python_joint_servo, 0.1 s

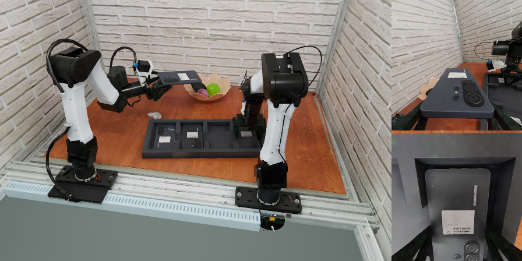R joints 13 94 53 -36 0 3, 308 -234 29, 21 3 -98, 17 -98 0, 78. L joints -11 98 32 73 47 8, 369 110 211, 54 -84 9, -81 -54 -22, 78. Camera -601 -174 701, 80 13 -59, 16 -99 0
right.servo_j([0.224, 1.643, 0.917, -0.624, 0.009, 0.048])
right.gripper.move(0.078)
left.servo_j([-0.189, 1.708, 0.551, 1.277, 0.812, 0.136])
left.gripper.move(0.078)

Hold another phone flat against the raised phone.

right.servo_j([0.232, 1.600, 1.087, -0.854, -0.001, -0.029])
right.gripper.move(0.037)
left.gripper.move(0.037)
